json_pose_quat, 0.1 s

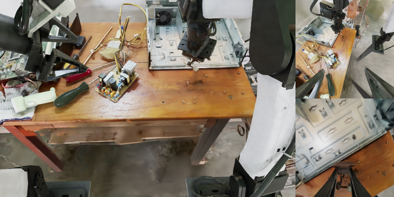R 428 -190 59, 29 -21 -93, -50 -86 4, 26. L 249 129 251, 24 -78 -58, -95 -31 2, 91. Camera -82 0 548, 58 -4 -81, -4 -100 2
{"right": {"position": [0.428, -0.190, 0.059], "rotation": [0.068, 0.950, -0.252, 0.171], "gripper": 0.026}, "left": {"position": [0.249, 0.129, 0.251], "rotation": [0.276, 0.720, -0.520, 0.368], "gripper": 0.091}}

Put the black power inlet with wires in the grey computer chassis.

{"right": {"position": [0.481, -0.159, 0.076], "rotation": [0.040, 0.964, -0.167, 0.205], "gripper": 0.008}, "left": {"position": [0.248, 0.129, 0.251], "gripper": 0.092}}
